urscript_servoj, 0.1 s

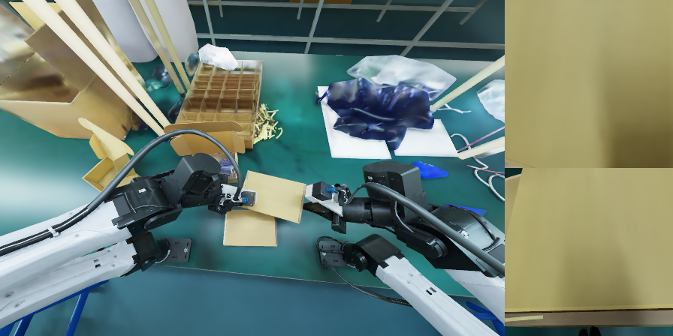R joints 24 41 32 -49 -37 -37, 126 -144 141, 15 72 -68, 96 -27 -8, 0. L joints -51 67 38 -22 12 46, 175 49 117, 24 -60 -76, -94 6 -35, 0. Camera 66 4 554, 39 1 -92, 2 -100 -1
servoj([0.4108, 0.7239, 0.5523, -0.8514, -0.6394, -0.6463]) # right
rq_move(255) # right
servoj([-0.8843, 1.1772, 0.6638, -0.3818, 0.2028, 0.8088]) # left
rq_move(255) # left

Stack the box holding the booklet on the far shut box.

servoj([0.6705, 0.6621, 0.5500, -0.7498, -0.5593, -0.3807]) # right
rq_move(254) # right
servoj([-1.0101, 0.9570, 0.5901, -0.4264, 0.2735, 0.6912]) # left
